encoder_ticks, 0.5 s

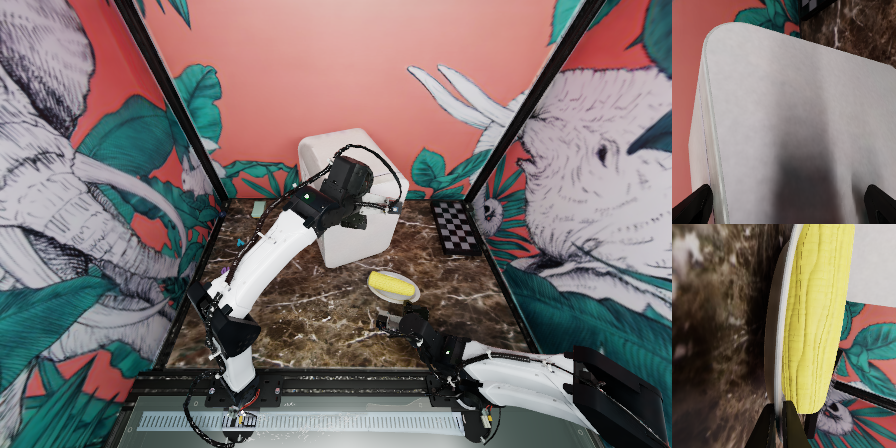R joints 57 65 10 9 46 -56, 227 -177 48, 87 1 -50, 50 6 86, 4. L joints -42 106 121 -48 -8 70, 403 -20 352, 71 -45 -55, -58 7 -81, 96. Camera -50 62 790, 64 -1 -77, 0 -100 1
2694,2786,2160,2156,2566,1412,4,1575,3257,3428,1499,1952,2847,96

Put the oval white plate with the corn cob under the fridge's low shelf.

2694,2779,2168,2162,2572,1414,0,1574,3262,3430,1471,1955,2843,96
